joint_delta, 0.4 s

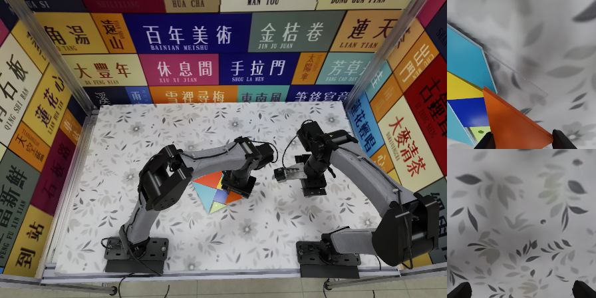R joints 20 77 60 -72 0 -75, 203 -234 119, 0 0 -100, 100 9 0, 91. L joints -58 120 93 -69 6 -36, 183 -12 52, -14 4 -99, -37 -93 1, 49. Camera -141 35 906, 51 0 -86, 2 -100 1

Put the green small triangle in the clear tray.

R500506501501500500501 L495509494519503475494
